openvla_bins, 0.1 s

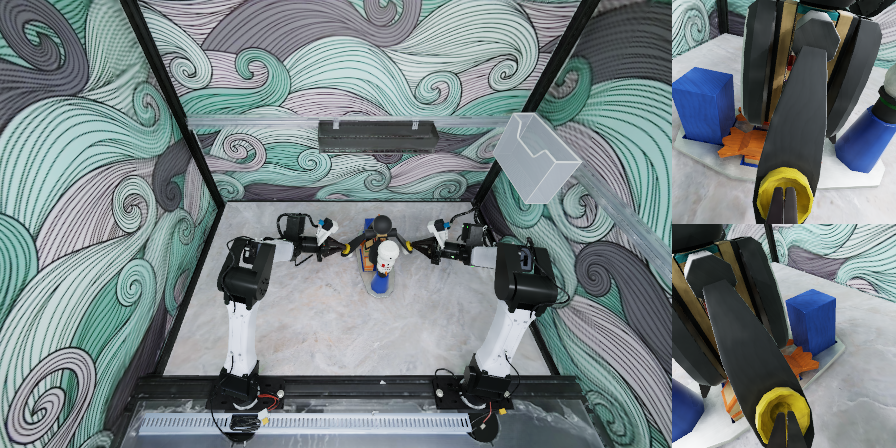R 279 73 962, -90 -14 41, 42 -53 73, 0. L 21 83 957, 95 8 29, 18 62 -76, 0. Camera 869, 0 -66 -75

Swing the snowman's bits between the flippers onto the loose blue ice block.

126 129 129 127 127 127 0 130 129 130 128 129 129 0
